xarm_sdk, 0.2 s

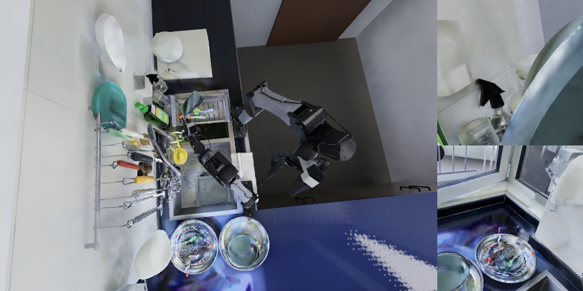R -36 124 517, 66 73 -19, 75 -62 22, 92. L 308 -229 177, 33 -92 23, -91 -37 -18, 14. Camera 154 74 1065, -1 -16 -99, -100 9 0
right.set_servo_cartesian([-36.0, 123.5, 516.8, 130.3, -73.2, 99.0])
right.set_gripper_position(847)
left.set_servo_cartesian([308.3, -229.0, 176.7, -38.6, -72.8, 149.4])
left.set_gripper_position(130)

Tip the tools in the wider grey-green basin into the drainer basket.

right.set_servo_cartesian([-36.0, 123.5, 516.8, 130.0, -73.2, 99.1])
right.set_gripper_position(845)
left.set_servo_cartesian([290.4, -192.4, 197.8, -22.9, -78.7, 137.9])
left.set_gripper_position(0)
